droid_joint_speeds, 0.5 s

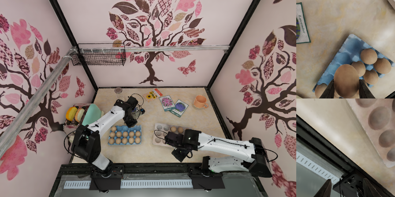R joints 68 70 53 -73 0 24, 67 -138 124, 0 0 -100, 70 -71 0, 49. L joints -27 91 71 -61 1 28, 274 162 127, 14 -7 -99, -82 -57 -7, 38. Camera -131 43 888, 64 0 -77, -1 -100 -1

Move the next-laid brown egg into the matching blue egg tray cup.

[0.00, 0.00, 0.00, 0.00, 0.00, 0.00, 0.48, 0.33, -0.23, -0.25, 0.11, 0.00, 0.15, 0.65]
